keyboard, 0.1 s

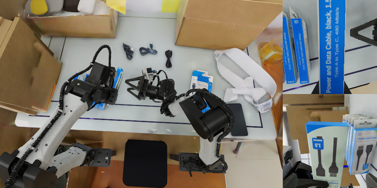R -57 691 279, -97 1 26, 1 100 -2, 93. L -132 673 226, 16 95 26, 96 -9 -27, 22. Camera 817, 0 94 33, 100 0 0

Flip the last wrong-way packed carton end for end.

L> a1 x2
